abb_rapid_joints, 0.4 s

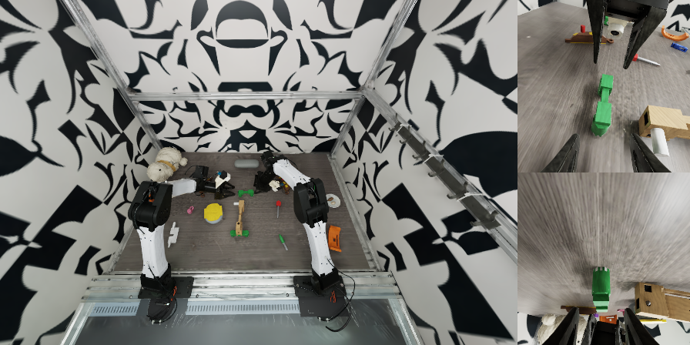R joints 21 132 112 -59 -27 112, 426 -50 66, -2 49 -87, -100 -4 0, 43. L joints -10 125 77 -9 63 46, 420 76 58, 6 -92 -40, -97 -14 17, 46. Camera -54 -57 801, 63 -1 -78, -1 -100 1
T_ROB_R: MoveAbsJ [21.5,132.0,112.1,-59.2,-27.4,112.4], vmax, fine, tool0;
T_ROB_R: g_MoveTo 42.5;
T_ROB_L: MoveAbsJ [-10.4,125.2,77.1,-9.4,63.4,45.8], vmax, fine, tool0;
T_ROB_L: g_MoveTo 45.8;

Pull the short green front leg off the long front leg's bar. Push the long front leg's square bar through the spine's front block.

T_ROB_R: g_MoveTo 43.3;
T_ROB_L: MoveAbsJ [-9.2,128.8,75.1,1.5,70.5,50.4], vmax, fine, tool0;
T_ROB_L: g_MoveTo 46.2;
